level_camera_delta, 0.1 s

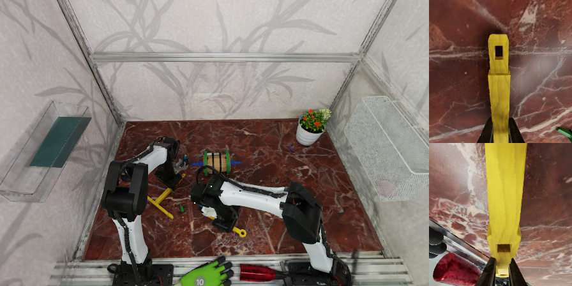R 66 823 272, 24 96 -13, 46 1 89, 13. L -183 864 460, 1 100 -4, 79 -3 -61, 15. Camera 885, 0 78 63, 100 -1 0

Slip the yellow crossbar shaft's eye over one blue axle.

R478492496501471496487 L499505496498500500485
